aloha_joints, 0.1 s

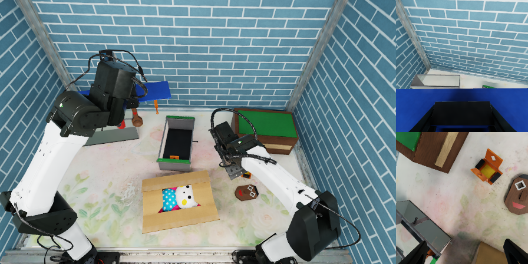R joints 30 83 73 -57 18 92, 314 -189 172, 45 -11 -88, -82 -43 -37, 88. L joints -40 99 138 -73 -48 -26, 364 163 469, 90 20 -39, 21 -98 0, 56. Camera -132 -48 875, 64 -2 -77, -1 -100 2
[-0.702, 1.722, 2.403, -1.273, -0.831, -0.457, 0.60, 0.519, 1.448, 1.268, -1.001, 0.322, 1.597, 0.93]

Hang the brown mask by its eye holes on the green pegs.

[-0.702, 1.722, 2.403, -1.273, -0.831, -0.457, 0.15, 0.444, 1.433, 1.197, -1.058, 0.228, 1.622, 0.94]
